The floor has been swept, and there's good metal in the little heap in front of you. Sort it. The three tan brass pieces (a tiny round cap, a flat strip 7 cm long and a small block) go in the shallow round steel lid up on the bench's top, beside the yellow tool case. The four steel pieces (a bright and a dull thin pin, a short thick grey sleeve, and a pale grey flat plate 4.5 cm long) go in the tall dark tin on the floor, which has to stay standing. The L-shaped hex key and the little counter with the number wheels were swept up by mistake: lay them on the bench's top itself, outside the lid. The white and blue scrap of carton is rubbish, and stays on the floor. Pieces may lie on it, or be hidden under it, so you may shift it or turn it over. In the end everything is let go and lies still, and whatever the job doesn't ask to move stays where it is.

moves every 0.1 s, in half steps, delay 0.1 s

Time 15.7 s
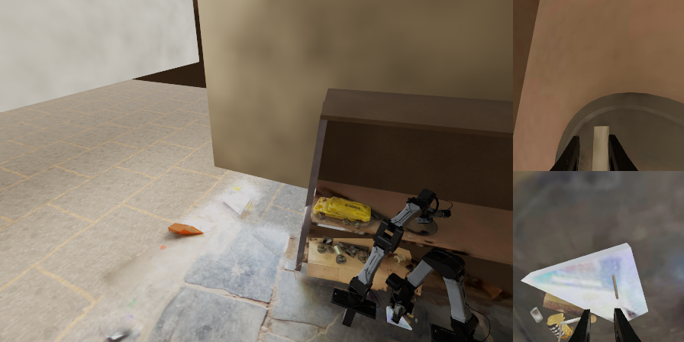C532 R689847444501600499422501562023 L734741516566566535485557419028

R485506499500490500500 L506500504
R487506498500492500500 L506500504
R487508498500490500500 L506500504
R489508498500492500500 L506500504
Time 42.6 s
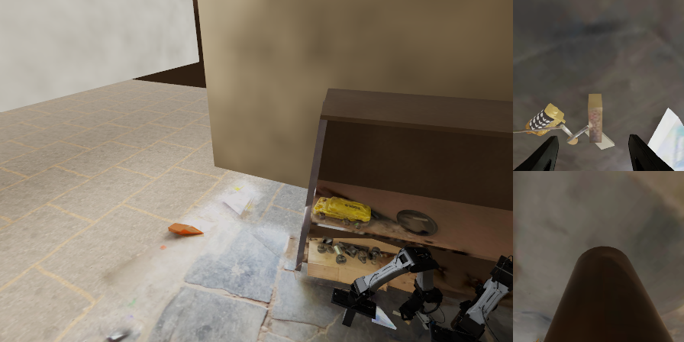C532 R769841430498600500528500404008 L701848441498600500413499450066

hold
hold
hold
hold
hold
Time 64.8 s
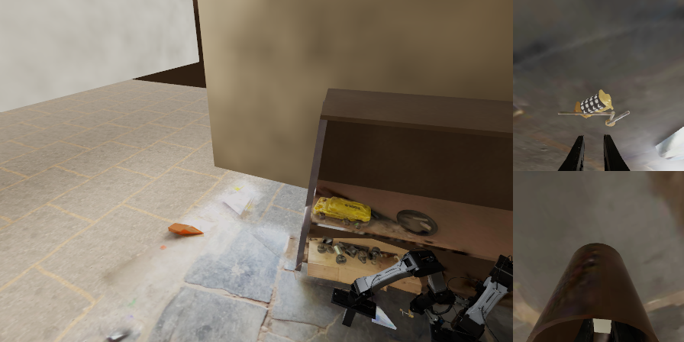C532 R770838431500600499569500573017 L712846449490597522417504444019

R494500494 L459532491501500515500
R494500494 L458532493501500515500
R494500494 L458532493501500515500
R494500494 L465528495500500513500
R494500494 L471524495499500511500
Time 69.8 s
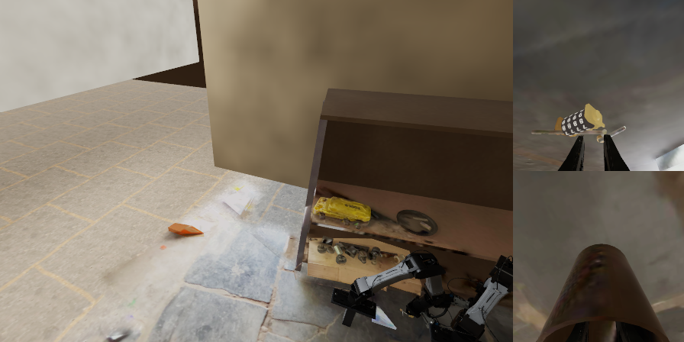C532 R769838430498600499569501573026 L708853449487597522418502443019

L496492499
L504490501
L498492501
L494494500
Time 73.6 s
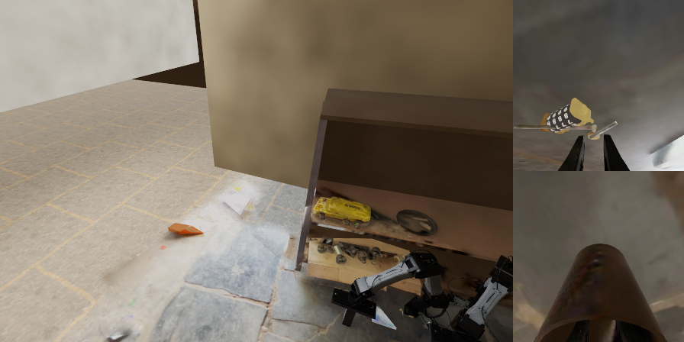C532 R769838431499600500569501573026 L706853449485596522418501443019

L496518499
L496518499
L494518500
L494518500
L493518498
L493518498
L493518498
L494518500
L494518500
L494518500
L494518500
L493518498
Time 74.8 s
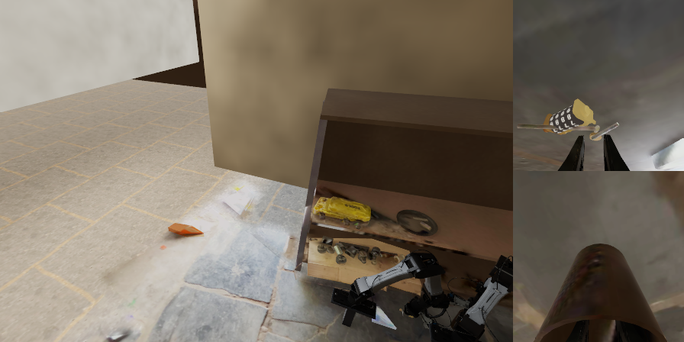C532 R769838431499600500569501573026 L706853449486596522418501443019

L497514499
L502506499
L506502500
L504502499
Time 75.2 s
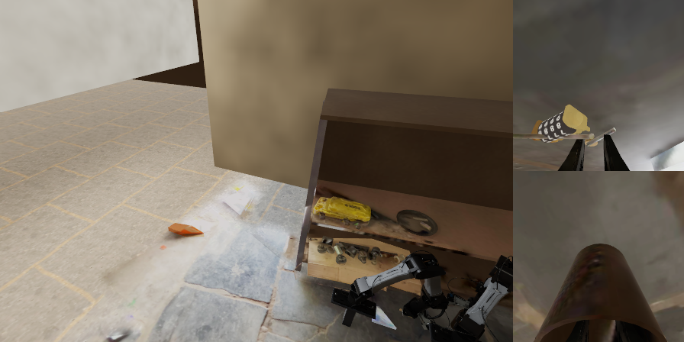C532 R769838431499600500569501573026 L705855449484596522418499443019

L504502499
L504502499
L504502499
L504502499
L504502499
L504502499
L504504499
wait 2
L500502500501502502481
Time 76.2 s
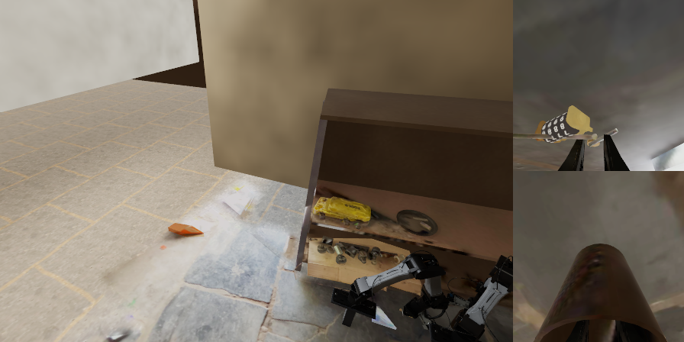C532 R769838431499600500569501573026 L705855449485596522418500443019

L500504500499502503481
hold
L496502499
L497502499
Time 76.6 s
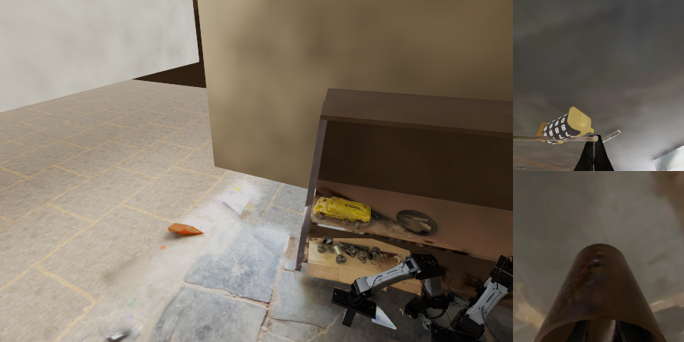C532 R769838431499600500569501573026 L706855449485596522417500444003

L497502499
L497502499
L497502499
L496502499
L496502499
L496502499
L496502499
L496502499
L496484499
L496466499
L496430499
L502396499
L508352504501504489499
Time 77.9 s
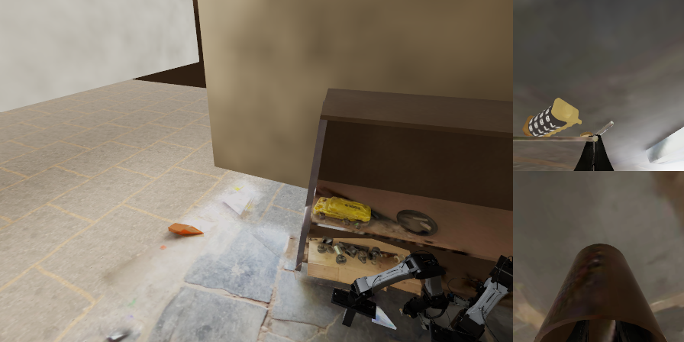C532 R769838431499600500569501573026 L703852449479595522417495444003

L502328506502508487499
R499472498 L481322513502512489499
R499444498 L470326519505514490499
R483422512501486496500 L462332530508514491499
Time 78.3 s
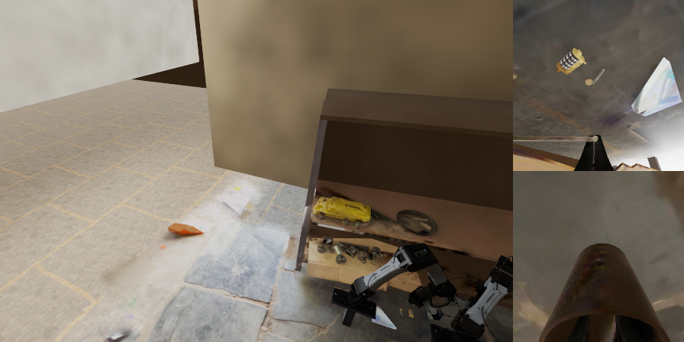C532 R768836430498600499569503573026 L703826449483596522415497447003

R469416526504472492500 L459336540509512489499
R431452532501450491500 L459338552510508486499
R407490536501436491500 L461338558511506483499
R380526520494428494500 L466334562514504480499
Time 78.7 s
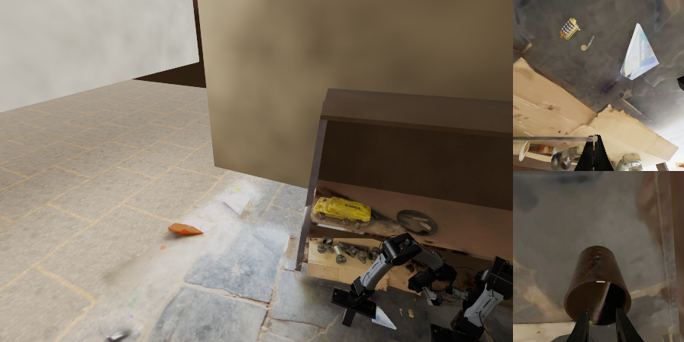C532 R762823436502600503555496583026 L695800453486596523413499451003

R374540509490426495500 L473330564517504475499
R379540505491426492500 L469328563518502471499
R383540504492426490500 L462330562519500470499
R385540497492428488500 L457332565522498471499
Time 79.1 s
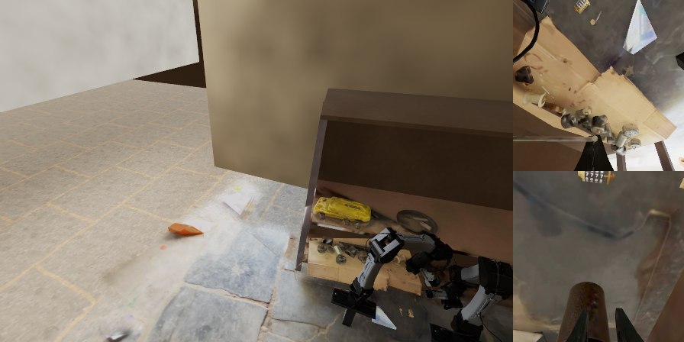C532 R741827443504600505515494599026 L690775461495596527413509452003

R389542491491430486500 L452336569522496471499
R392548482489430485500 L452348588524494471499
R399548477490432482500 L450356602524494473499
R403550476491432480500 L452378624522492478499
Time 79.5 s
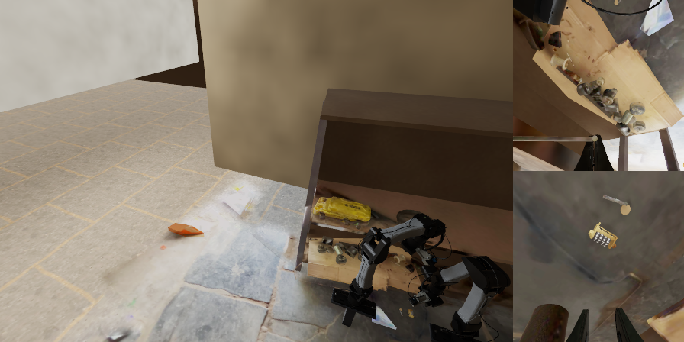C532 R720831448506599511471492595026 L684751473508594534418525449003

R409552480492432477500 L454398636521492480499
R424568488494436477500 L462442631516494486499
R434578504499442479500 L477482618510498492499
R470580504498462482500 L489518573505504496499
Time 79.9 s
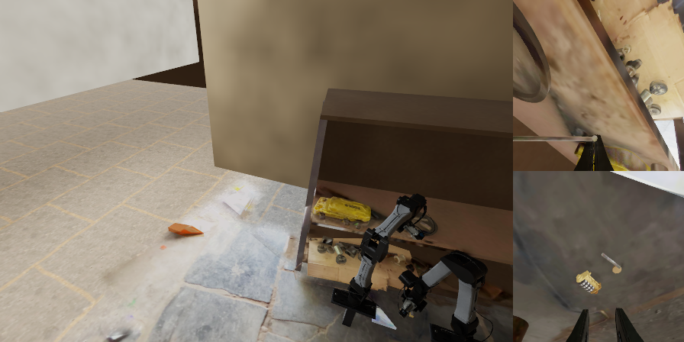C532 R702840447509599513437495577026 L677737497514588545427540445003

R501578497497480484500 L494534538503506497499
R519552494495492487500 L493540504
R520530489496494489500 L487534492
R516514490497496491500 L484508491
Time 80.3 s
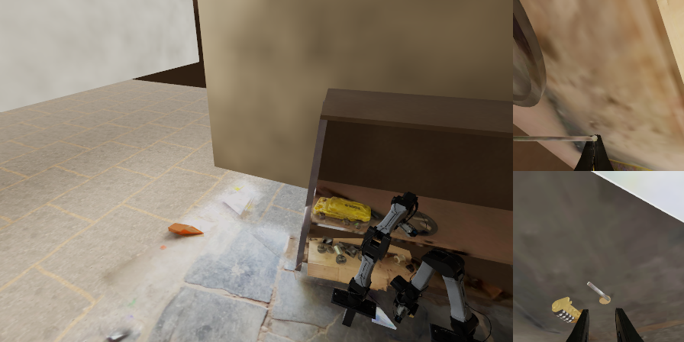C532 R699849449511598515428498569026 L678744505515588545425540446003

R514514491497498492500 L482492491502498495499
R515514489496498493500 L485486493504498494499
R515514489496498493500 L485486493504498494499
R515514489496498493500 L485488493504498494499
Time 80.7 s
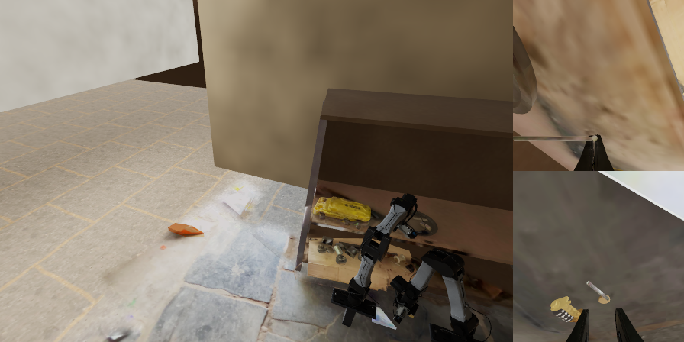C532 R699849449511598515427498569026 L678746505515588544425539447003

R513514487496498493500 L485488493504498494499
R513514487496498493500 L485488494502498495499
R513514487496498493500 L485488494503498497499
R515514489496498493500 L485488494503498497499
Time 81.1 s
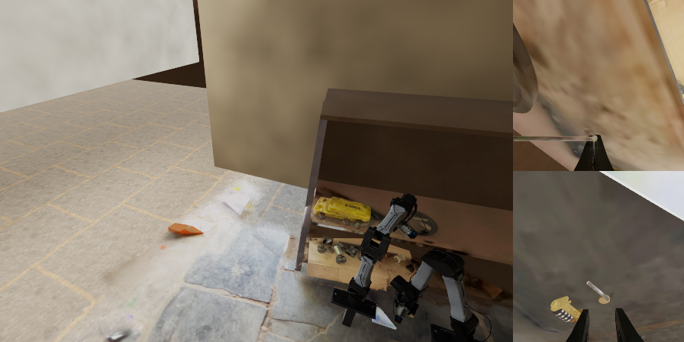C532 R699849449511598515427498568026 L678745505515588545425540447003

R515514489496498493500 L485488494503498497499
R513514487496498493500 L485488494505498496499
R513514487496498493500 L485488494505496496499
R513514487496500493500 L485488494503496497499
R513514489496500493500 L485488494503498497499
R515514489496500493500 L485488494505498496499
R514514487496500493500 L485488494503498497499
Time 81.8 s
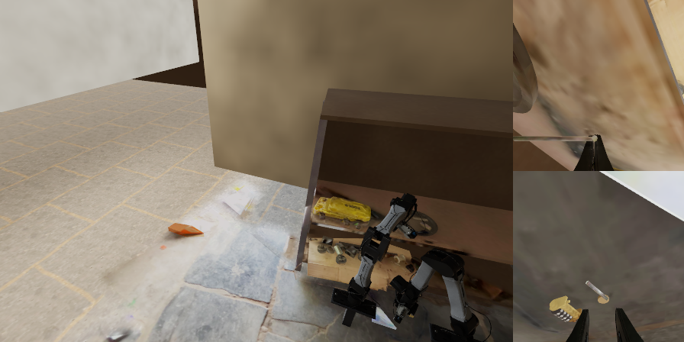C532 R699849450511598516427497568026 L678745505515588544425540447003

R514514485496500493500 L485488494503498497499
R514514485496500493500 L485488494505496496499
R516514486496500493500 L485488494503496497499
R516514484496500493500 L485488494503498497499
R516514484496500493500 L485488494505498496499
R516514484496500493500 L485488494505498496499
R516514484496500493500 L485488494503496497499
R516514484496500493500 L485488494503496497499
R516514484496500493500 L485488494505498496499
R514512487496500493500 L485488494505498496499
R511508490496500495500 L485488494503498497499
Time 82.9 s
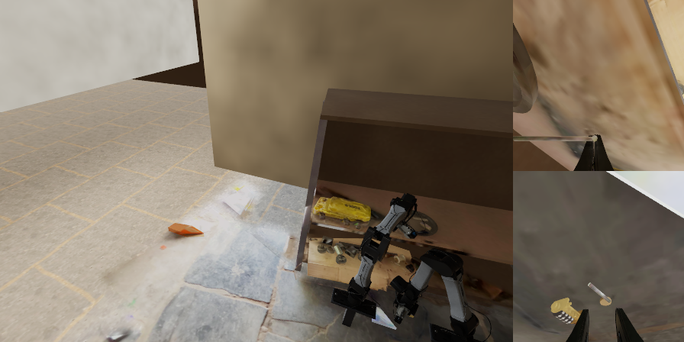C532 R699850449513598515427499568026 L678745505515588544425540447003

R508504493 L485488494503496497499
R504502494 L485488494505496496499
R504502494 L485488494505498496499
R504508492499494498510 L485488494503498497514
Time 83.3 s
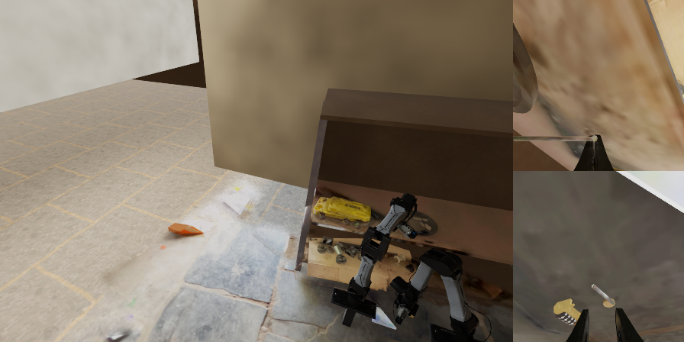C532 R700851449513598515427500568026 L678745505515588544425540447003

R502514493499490498510 L485488494503498497514
R503516490497490497506 L485488494505498496510
R508518487494490496500 L485488494505496496500
R505518490497490497500 L485488494503496497500
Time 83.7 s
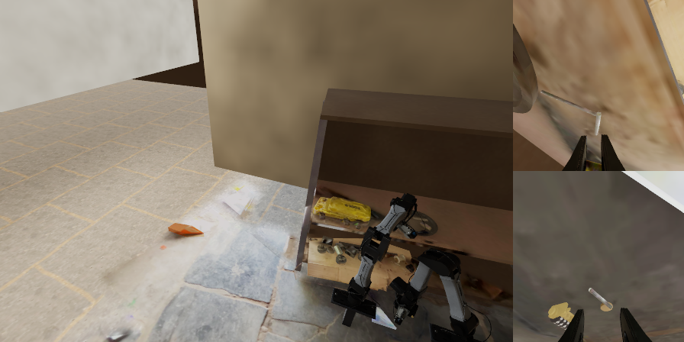C532 R699852449513598516425499566035 L678745505515588544425540447015

R504516492497492499500 L485488494503498497500
R506516492497494497500 L485488494505498496500
R506516494497496497500 L485488494503498497500
R504514494 L485488494503496497500
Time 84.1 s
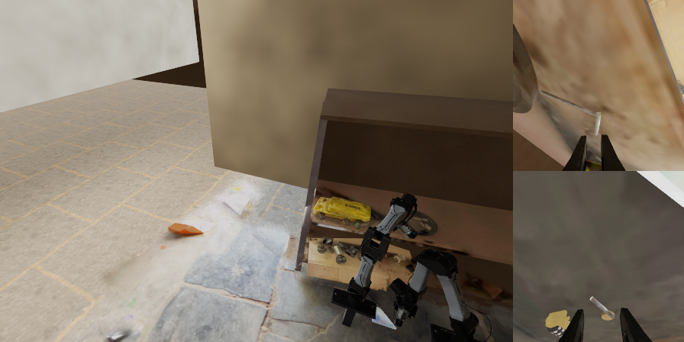C532 R700855449513598515423500564035 L678745505515588544425540447015

R504510499 L485488494505496496500
R501506502 L485488494505498496500
R501504502 L485488494503498497500
R499504503 L485488494503498497500
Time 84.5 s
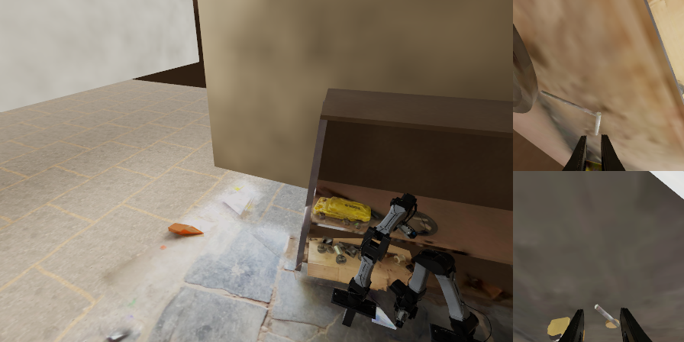C532 R700856448513598515423501564035 L678745505515588544425540447015

R499502503 L485488494503496497500
L485488494503496497500
R499502504 L485488494505498496500
R501502504 L485488494505498496500
R499502504 L485488494503498497500
L485488494503498497500
L485488494505496496500
L485488494503496497500
L485488494503496497500
L485488494505498496500
L485488494505498496500
L485488494503498497500
L485488494503496497500
L485488494503496497500
L485488494505498496500
L485488494505498496500
L485488494503498497500
L485488494503496497500
L485488494503496497500
L485488494503498497500
L485488494505498496500
L485488494505498496500
R498502501500498500464 L485488494503496497500
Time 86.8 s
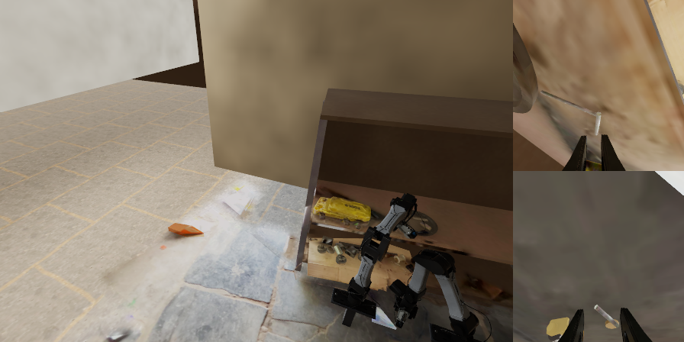C532 R700856448514598515422501563035 L678745505515588544425540447015

R500502500500498500464 L485488494503496497500
R504502494497500499488 L485488494505498496500
R506502492 L485488494505498496500
R505502490 L485488494503496497500
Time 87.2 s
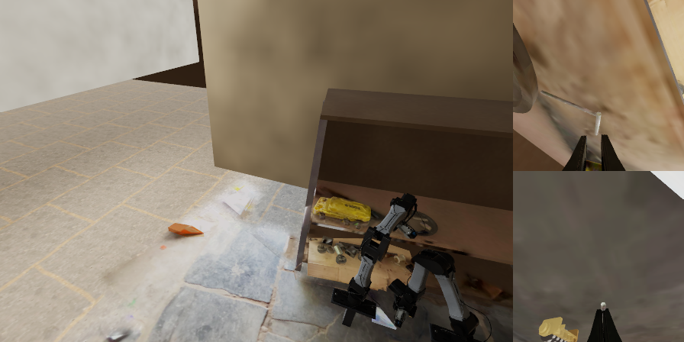C532 R699856449513598516422500563002 L678745505515588544425540447015

R505502490 L485488494503498497500
R505502490 L485488494503498497500
R506502492 L485488494503498497500
R505502490 L485488494505496496500
R505502490 L485488494505496496500
R505502490 L485488494503498497500
R506502492 L485488494503498497500
R505502490 L485488494505498496500
R505502490 L485488494503496497500
R505502490 L485488494503496497500
R505502490 L485488494505498496500
R506502492 L485488494505498496500
R506502492 L485488494503498497500
R505502490 L485488494503496497500
R505502490 L485488494505496496500
R505502490 L485488494505498496500
R505502490 L485488494503498497500
R505502490 L485488494503498497500
R506502492 L485488494505496496500
R506502492 L485488494505496496500
R505502490 L485488494503498497500
R505502490 L485488494503498497500
R505484490 L482460483503498497538
R505464490 L478432472503498497538
R508430493498502501498 L488426434506510498518
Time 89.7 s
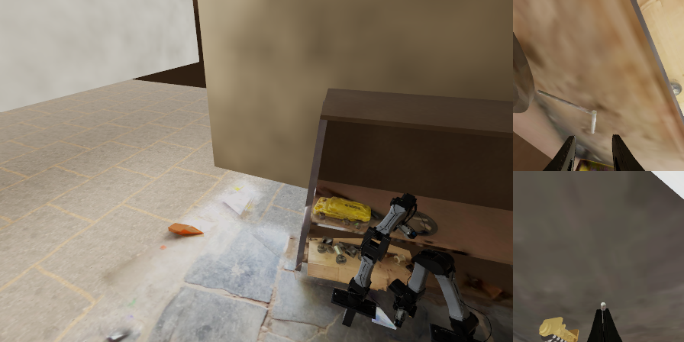C532 R700856448514598515422502563003 L676744503514589543425538447044

R506400504504506505498 L504444401506522504500
R544398500504530511498 L516504374500536513500
R587410489501554516498 L520536373503540514500
R616432473498572518498 L522578385501540516500
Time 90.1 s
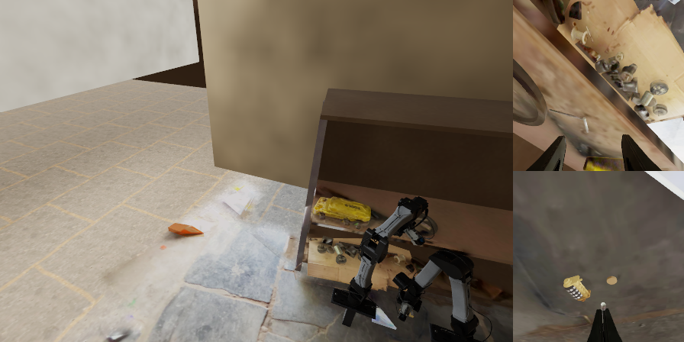C532 R705842449515598513428502569003 L680740486516591538414532460052

R615446465496576520498 L529604399499538522500
R610456463496576520498 L534624425497532522500
R609460461498576520498 L539632440495530523500
R605460460500574519498 L541642459495526523500
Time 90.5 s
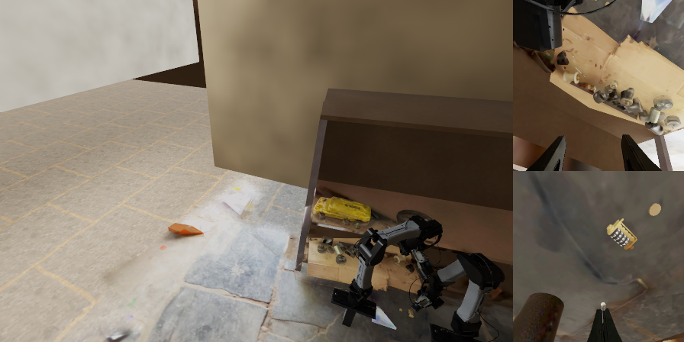C532 R728833445513599504464500593003 L688758469515594531404521482052

R604460458501574516498 L542652467492526526500
R605458466505572515498 L538654474491526524500
R609452480510572511498 L538656474491528522500
R612454481513572508498 L534656469490528520500
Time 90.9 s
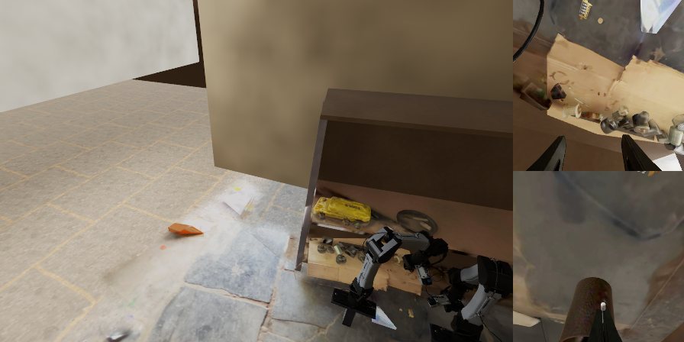C532 R747828436506600495510504599003 L698784466508596526401510494052

R613458478513572508498 L530656464489530518500
R593488481511560507498 L529654454491530516500
R573516484509550508498 L526652445492530513500
R530548488505530509498 L523648431491530511500
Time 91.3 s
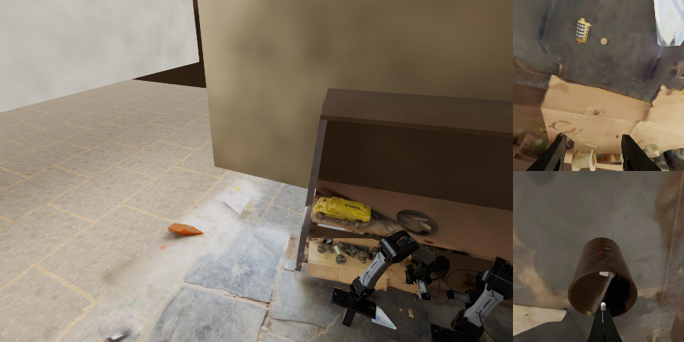C532 R767824431503600497546502589003 L707810461505598522400503508052

R510558499506518506498 L519644426493528511500
R495556504506508506498 L513638432494522508500
R482554498503506509498 L507634440496518508500
R476548491501506510498 L499608466498512505500
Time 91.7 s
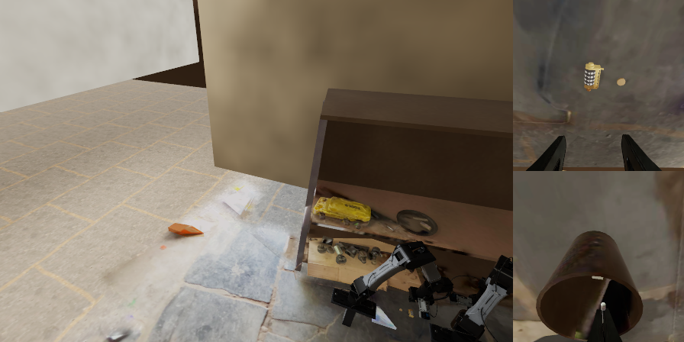C532 R772833431503600499553499585003 L713836450504598518403500523052

R473544488501506510498 L497582486499506503500
R473536488501506510498 L503538497
R473532488501506510498 L504512499
R475520489501506508498 L508496497
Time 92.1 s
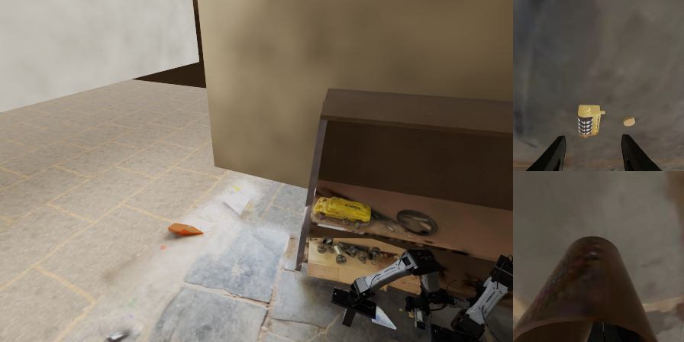C532 R772840431503600499553500585003 L712850448501598517403497526052

R477512489501506508498 L510494499
R480504490503506508498 L510494499
R480504492502504506498 L510494499
R480504492502504506498 L509494497
R480504492502504506498 L509494497
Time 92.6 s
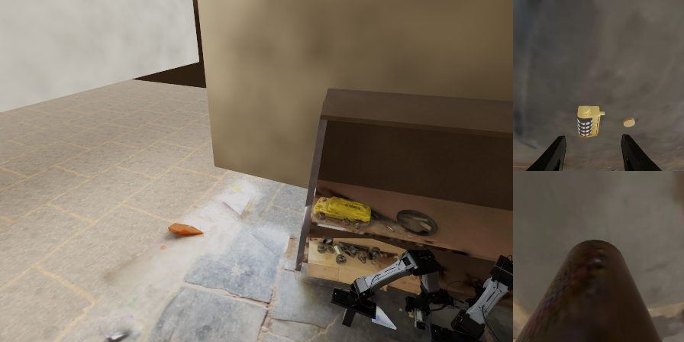C532 R772841431502600498553500584003 L712850448501598517403497526052

R480504492503504508498 L509494497
R480504492503504508498 L508494497
R480504492503504508498 L510494499
R480504492502504506498 L506494498
